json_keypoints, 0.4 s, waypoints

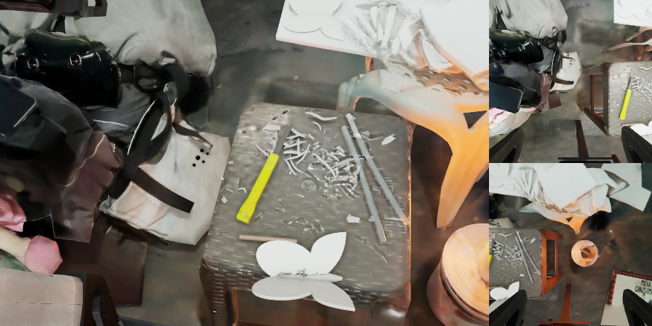R 277 -267 309, 49 1 -87, 0 -100 -1, 94. L 276 273 301, 48 1 -88, -1 -100 -1, 94. Camera -59 -22 582, 51 19 -84, 20 -98 -10
{"right": {"points": [217.8, -268.5, 413.2, 276.4, -210.1, 309.2, 276.8, -324.1, 308.0]}, "left": {"points": [218.8, 272.2, 405.8, 276.0, 215.9, 299.9, 276.7, 329.9, 301.1]}}

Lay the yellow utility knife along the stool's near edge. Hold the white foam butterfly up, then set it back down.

{"right": {"points": [194.4, -233.0, 399.2, 250.9, -201.5, 293.8, 257.2, -260.9, 296.3]}, "left": {"points": [214.3, 243.6, 374.7, 271.7, 214.4, 269.1, 272.1, 274.2, 269.7]}}
